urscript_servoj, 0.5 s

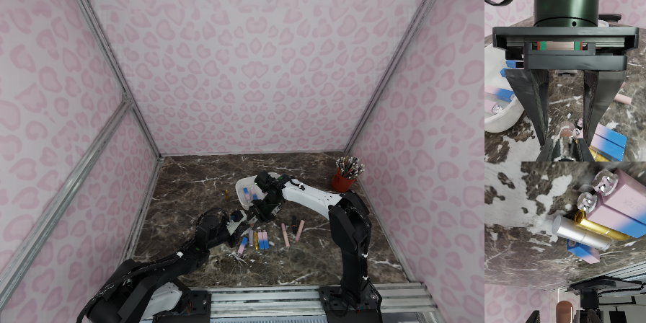R joints 38 116 90 -56 -39 101, 256 34 104, -32 55 -77, -87 -50 0, 39. L joints -34 70 16 32 24 10, 240 61 128, 47 -81 -34, -86 -50 0, 20. Camera -90 77 893, 66 -1 -75, -2 -100 -1
servoj([0.6698, 2.0209, 1.5684, -0.9799, -0.6729, 1.7614]) # right
rq_move(149) # right
servoj([-0.5991, 1.2206, 0.2834, 0.5549, 0.4167, 0.1784]) # left
rq_move(201) # left

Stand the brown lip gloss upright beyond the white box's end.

servoj([0.6129, 1.9985, 1.6597, -1.1374, -0.6791, 1.6895]) # right
rq_move(146) # right
servoj([-0.4700, 1.1604, 0.3767, 0.2183, 0.4649, 0.2951]) # left
rq_move(217) # left
